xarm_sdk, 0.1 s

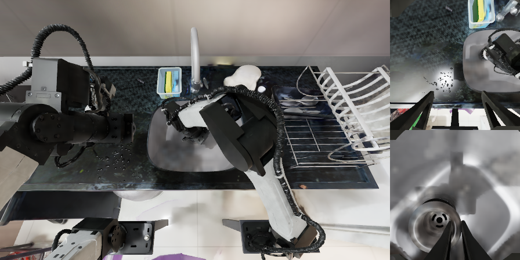R 372 -26 -80, 29 -36 -89, -69 -72 7, 18. L 263 218 176, 47 0 -88, -1 -100 0, 86. Camera 56 10 559, 46 -1 -89, -1 -100 1
right.set_servo_cartesian([371.5, -26.1, -80.3, 175.6, -26.9, -41.6])
right.set_gripper_position(161)
left.set_servo_cartesian([263.2, 217.8, 176.0, -179.9, -27.8, -0.8])
left.set_gripper_position(775)

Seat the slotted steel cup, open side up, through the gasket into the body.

right.set_servo_cartesian([380.7, -20.7, -88.0, 177.7, -25.3, -41.6])
right.set_gripper_position(130)
left.set_servo_cartesian([262.4, 216.9, 175.1, -180.4, -27.4, -0.3])
